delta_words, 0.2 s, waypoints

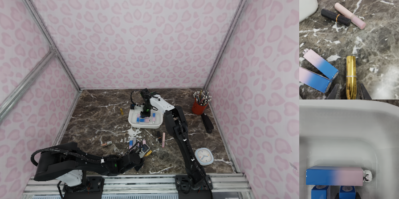R -48 860 554, -34 94 1, 5 1 100, 19. L -30 844 255, 57 65 50, 65 2 -76, 28. Camera 885, 0 77 64, 100 -1 0

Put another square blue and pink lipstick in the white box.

R right 0 close 19 L right 13 up 3 away 5 cw 1 tipright 3 close 1
